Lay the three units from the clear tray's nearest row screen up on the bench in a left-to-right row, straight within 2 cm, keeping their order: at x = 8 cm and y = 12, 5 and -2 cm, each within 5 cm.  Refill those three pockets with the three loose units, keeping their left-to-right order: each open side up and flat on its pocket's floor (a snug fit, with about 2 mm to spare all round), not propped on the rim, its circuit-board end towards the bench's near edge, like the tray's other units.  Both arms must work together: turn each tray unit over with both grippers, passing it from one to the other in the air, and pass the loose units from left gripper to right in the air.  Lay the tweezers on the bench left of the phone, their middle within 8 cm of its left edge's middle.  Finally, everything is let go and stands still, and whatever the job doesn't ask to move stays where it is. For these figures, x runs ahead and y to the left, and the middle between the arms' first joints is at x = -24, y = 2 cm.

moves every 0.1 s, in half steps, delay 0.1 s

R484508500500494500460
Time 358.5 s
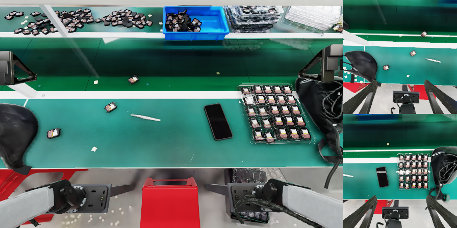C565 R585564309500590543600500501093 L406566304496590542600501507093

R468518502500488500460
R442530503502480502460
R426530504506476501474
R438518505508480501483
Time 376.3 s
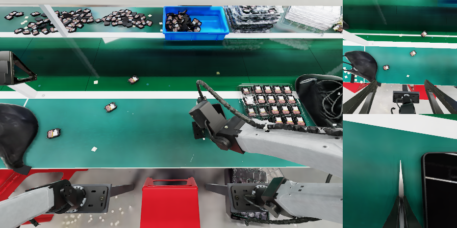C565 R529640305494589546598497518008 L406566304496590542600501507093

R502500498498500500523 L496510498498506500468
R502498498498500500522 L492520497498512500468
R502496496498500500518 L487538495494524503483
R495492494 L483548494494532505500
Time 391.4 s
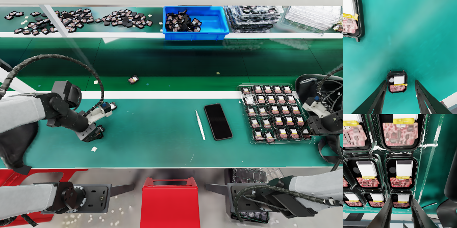C565 R632635295498600496600502500035 L424640294512599503573493431057

R498478498 L493454513506500503500
R500468500 L494440521508500503500
R500460500 L495430523510500503500
R498448498 L517422524512502501500
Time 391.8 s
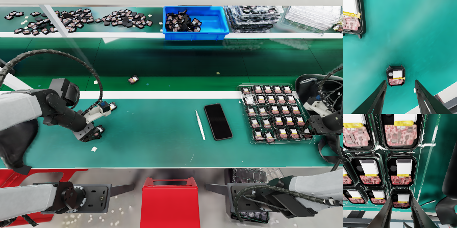C565 R632634295498600495600502500035 L424636294511599501573492432057

R498440498 L537418522512504497500
R480426498 L561422523516508482500
R464416500504502500490 L579430525521510469500
R464434498 L563448521519506472500
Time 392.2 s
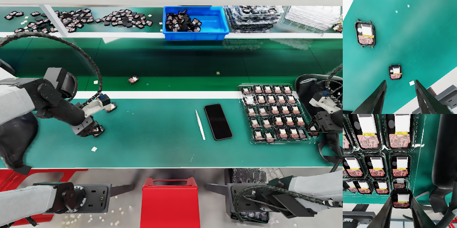C565 R632626295498600496600502500035 L429627296515599504570493429057

R444444502512506503490 L559458523519508472500
R428454506519510508490 L555462526521508469500
R412454506525514509490 L558462530524510467500
R401464511532518512490 L564462533528514465509
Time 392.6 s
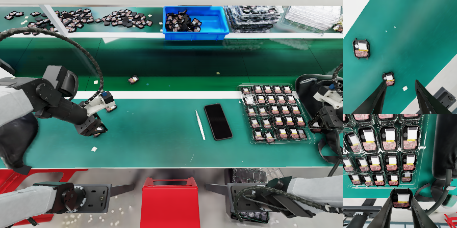C565 R626618296498600502600502498035 L436624297528596507566486426057

R397476514536520514490 L570464532530516460509
R413488514532520514490 L563468527526516465505
R418492522536520516490 L563466527528516463500
R419492527538522518490 L568464530530518462500
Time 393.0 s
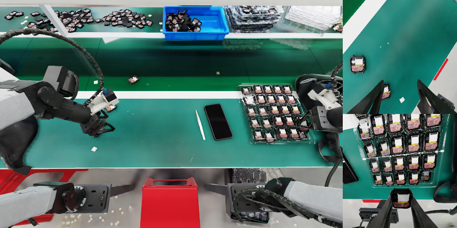C565 R611614296492599515599509491035 L444622298543590510560481422066

R425494527536518516490 L563464527528516465500
R421488529536518518490 L566462529530518462500
R419488533539518522490 L566460531532518460500
R423490529535514522490 L562464527530516464500
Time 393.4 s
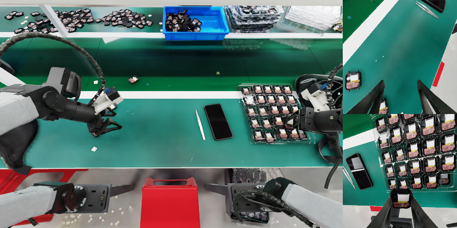C565 R599613298487595530597518486035 L451621300557581514552478418066

R421488529535514526490 L565462527530518462500
R417486532536512530490 L568462528530518460500
R425488529531510529490 L562464527526516463500
R421486529532508533490 L563464527526516461500
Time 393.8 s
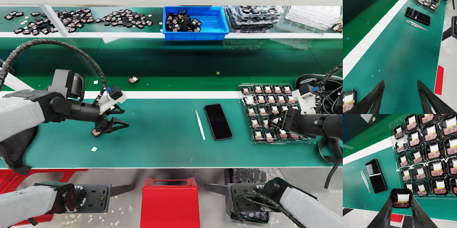C565 R586613299478588543594531484035 L459619302569570516543478412066

R417484532532506537490 L567460526527518459500
R427486529530504533490 L561462525526516461500
R423480529528502537490 L563458525528516461500
R419478531527502539490 L565456527527516457500
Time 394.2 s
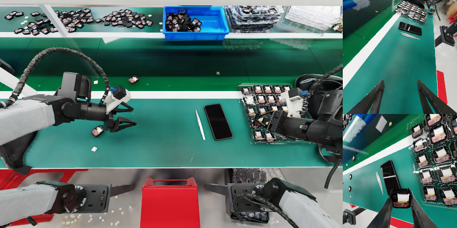C565 R574613301466579551587547486035 L467618303580558515533478408066

R425478529524500535490 L559456523526516461500
R421478529523498540490 L561454523527516459500
R419474531523496542490 L563448525531516456500
R429476528522494538490 L557450520530516460500
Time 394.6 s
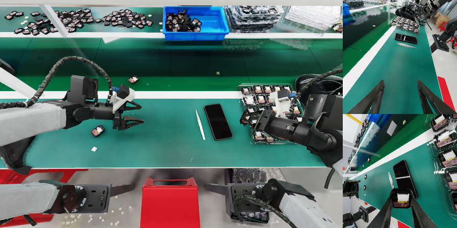C565 R562613303453569555578562490035 L474617305589543513525478406066

R425470527521492540490 L559446521531518458500
R419466529521490544490 L563440525533518456500
R428470524518490536490 L557444520532516462500
R424470523515486539490 L554442516532516462500
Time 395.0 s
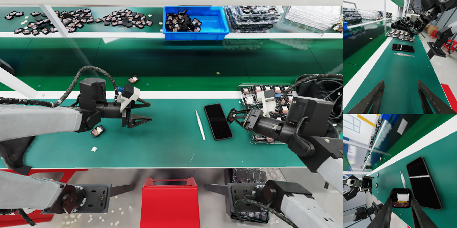C565 R550613304439557554566575495035 L482616308596527510516480403066

R421464527515484543490 L552436516534516460500
R432468522516484536490 L544440511530514466500
R426466519514482537490 L537442508529512471500
R420456519517480540490 L533432510533510470500
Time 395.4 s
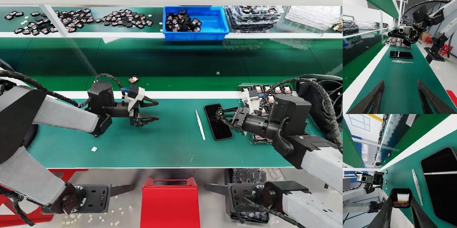C565 R540614306426547549552585497035 L489616309599514506508483402066

R429458516516480534490 L529438509529508474500
R427460514512478537490 L521448508524506481500
R419454515513474539490 L513448505523504487500
R431456510512476533490 L511454505521504490500
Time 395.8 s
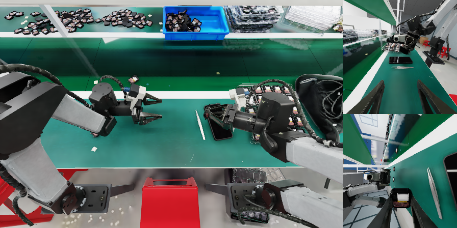C565 R529614308416536540539592498035 L492613310600506504505487401066

R425448513512474533490 L509460505519504492500
R420434519514470537490 L509462505517502492500
R431442516516474530490 L508468503515502494500
R432450508509472529490 L506478499511502495500
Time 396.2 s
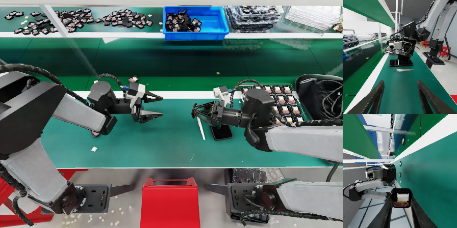C565 R519614309408527529528596497035 L492610310600503503504491401066

R436448503509472529490 L502484500508500497500
R436454503509472527490 L500488502506500497500
R444460500507474525490 L500494502
R453460497507476523490 L500496502
